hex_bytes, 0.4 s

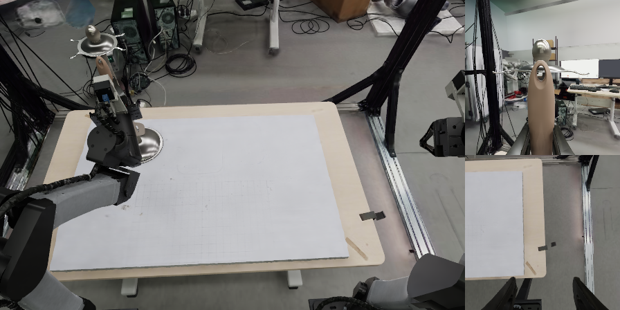R 400 464 341, 0 87 50, 100 0 1, 59. L -281 475 516, -31 -32 89, 94 2 34, 22. Camera 810, 0 83 56, 100 0 0

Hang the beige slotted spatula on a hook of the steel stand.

8008008008008008005AF7C880180C81380180BFFF
